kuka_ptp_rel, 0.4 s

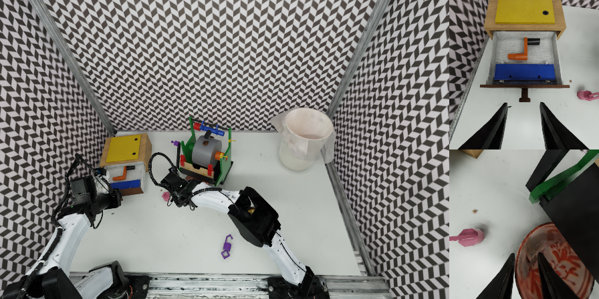R joints 56 129 98 -28 22 14, 354 109 50, 57 17 -80, 52 -83 20, 34. L joints 17 62 37 -25 5 6, 292 381 117, 64 11 -76, 17 -99 0, 50. Camera -103 -68 887, 63 2 -78, 1 -100 -1

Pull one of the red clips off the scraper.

R: PTP_REL {A1 1.55, A2 -6.56, A3 -3.59, A4 -3.39, A5 0.82, A6 1.59}
R: GRIP(35.7)
L: PTP_REL {A1 -13.30, A2 -2.02, A3 1.06, A4 -1.20, A5 -6.00, A6 -6.98}
L: GRIP(39.9)
